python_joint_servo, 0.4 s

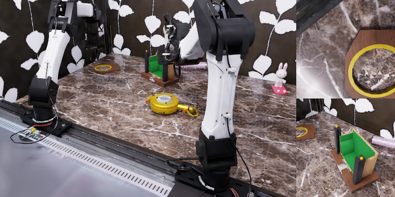R joints 41 95 52 25 0 -1, 374 17 191, 72 62 -31, 66 -76 1, 30. L joints 18 137 127 -71 -6 -38, 474 472 72, 9 14 -99, 83 -56 0, 28. Camera -500 -400 527, 76 44 -48, 49 -87 -1
right.servo_j([0.710, 1.650, 0.915, 0.429, -0.006, -0.015])
right.gripper.move(0.030)
left.servo_j([0.311, 2.386, 2.208, -1.236, -0.102, -0.655])
left.gripper.move(0.028)

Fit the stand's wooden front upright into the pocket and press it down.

left.servo_j([0.315, 2.395, 2.107, -1.097, -0.099, -0.646])
